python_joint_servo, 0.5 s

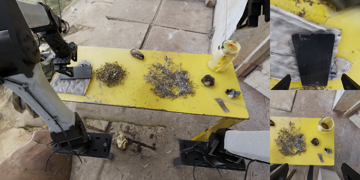R joints -12 76 98 -84 -6 -10, 275 -273 310, 48 1 -88, -1 -100 -2, 95. L joints 21 106 75 -58 1 -77, 315 348 54, 2 -1 -100, 99 12 1, 90. Camera -75 13 542, 51 7 -86, 8 -100 -3
right.servo_j([-0.216, 1.332, 1.711, -1.460, -0.110, -0.182])
right.gripper.move(0.095)
left.servo_j([0.367, 1.848, 1.303, -1.012, 0.012, -1.336])
left.gripper.move(0.090)

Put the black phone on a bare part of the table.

left.servo_j([0.369, 1.850, 1.297, -1.025, 0.013, -1.340])
left.gripper.move(0.089)
